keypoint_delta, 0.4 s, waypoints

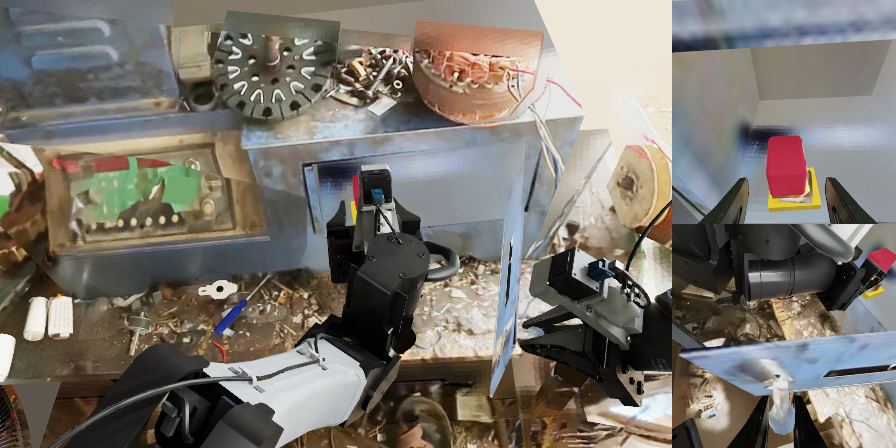R 151 528 225, -78 57 27, 33 0 94, 18. L -3 566 413, -7 19 98, 100 4 6, 57. Camera 712, -6 82 57, 100 8 0

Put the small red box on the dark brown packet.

R501500502503500507500500496 L453474421527498491536501510
